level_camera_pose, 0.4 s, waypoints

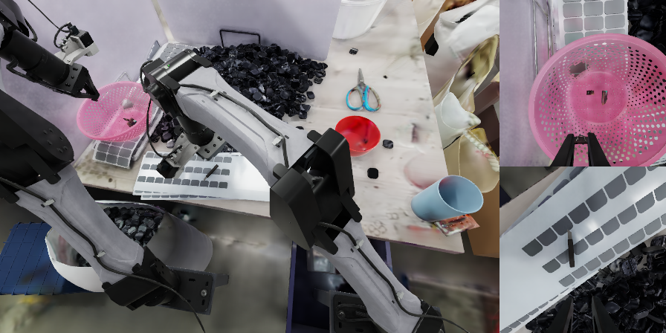R -144 462 272, -10 99 9, -76 -13 64, 20. L -437 385 413, 4 96 28, 94 6 -33, 15. Camera 553, -7 90 44, 100 8 0
R464616318490599509424487564020 L391596353504596528594506467015

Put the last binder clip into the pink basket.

R464625316495600504423493563021 L390616355505597524594503466012
